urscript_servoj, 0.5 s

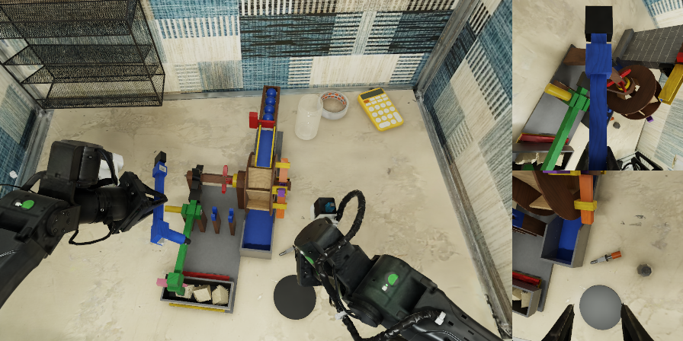R joints 45 58 48 -50 12 42, 204 -153 153, 48 19 -85, 4 -98 -20, 44. L joints -18 77 69 -46 25 -53, 307 134 211, 36 -56 -75, 33 -68 66, 14. Camera 19 -46 827, 49 -2 -87, -5 -100 -1
servoj([0.7806, 1.0070, 0.8446, -0.8798, 0.2048, 0.7265]) # right
rq_move(136) # right
servoj([-0.3165, 1.3419, 1.1963, -0.8106, 0.4282, -0.9312]) # left
rq_move(217) # left

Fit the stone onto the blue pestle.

servoj([0.5267, 1.2746, 0.8939, -0.9615, 0.0657, 0.8613]) # right
rq_move(134) # right
rq_move(255) # left
